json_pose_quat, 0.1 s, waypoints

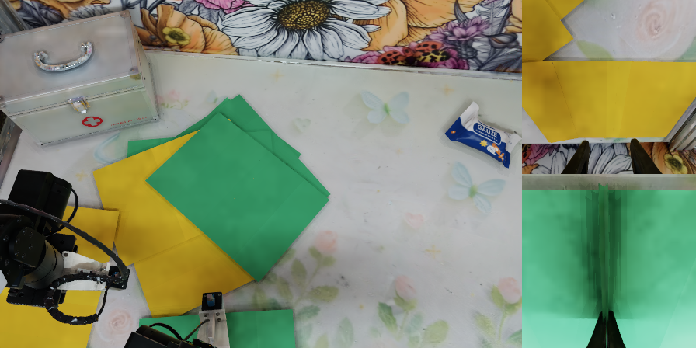R 118 69 37, -1 -3 -100, 14 -99 3, 3. L 239 336 104, 0 22 -97, -100 1 0, 39. Camera 149 3 772, 40 3 -92, 8 -100 0
{"right": {"position": [0.118, 0.069, 0.037], "rotation": [0.014, 0.998, 0.068, -0.005], "gripper": 0.003}, "left": {"position": [0.239, 0.336, 0.104], "rotation": [0.079, -0.698, 0.707, 0.080], "gripper": 0.039}}

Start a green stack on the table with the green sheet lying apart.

{"right": {"position": [0.118, 0.069, 0.086], "rotation": [0.008, 0.998, 0.070, -0.006], "gripper": 0.000}, "left": {"position": [0.238, 0.336, 0.104], "rotation": [0.079, -0.698, 0.707, 0.081], "gripper": 0.040}}
